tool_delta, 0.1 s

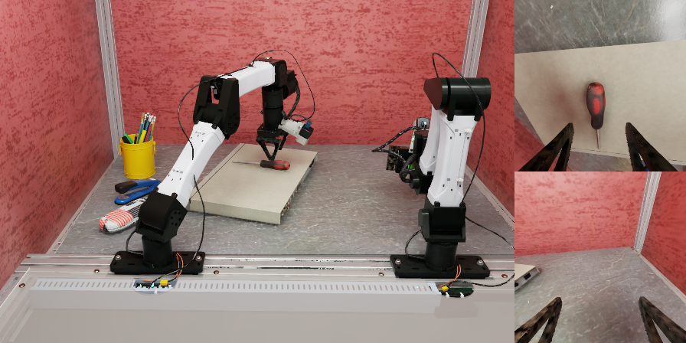R 419 528 1318, 11 12 99, 99 4 -11, 95. L 50 549 1393, 6 99 11, -37 13 -92, 63. Camera 651, 0 40 92, 100 0 0

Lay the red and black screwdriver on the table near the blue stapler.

R500500500 L495496499503498501501
